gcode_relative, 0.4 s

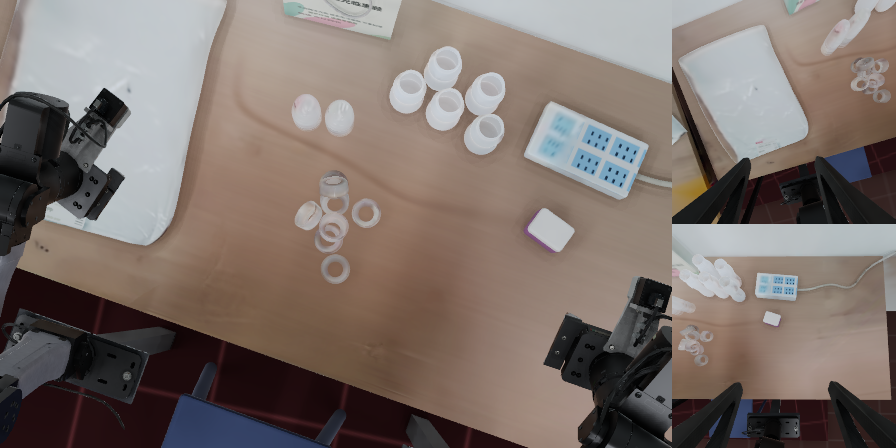R 280 -357 304, 48 1 -88, 0 -100 -1, 92. L 274 309 261, 34 -8 -94, -31 -95 -3, 69. Camera 208 -39 1412, 8 3 -100, 33 -94 0

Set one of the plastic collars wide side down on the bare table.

T2 G91 G1 X-2.5 Y-44.0 Z-23.6 A2.7 B1.9 C-13.1 S68.0
